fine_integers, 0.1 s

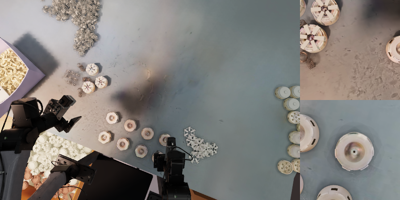R 265 -141 108, 32 16 -93, 35 -93 -4, 83. L 289 308 169, 47 -22 -85, -39 -92 2, 84. Camera 383 -11 897, 9 4 -99, 36 -93 0
26513,-14145,10808,-29433,-5257,-5298,8275,28861,30815,16939,28540,-5726,7943,8448

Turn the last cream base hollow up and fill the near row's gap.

27523,-20022,15935,-27802,-7209,-6765,8260,28873,30820,16944,28552,-5724,7959,8532
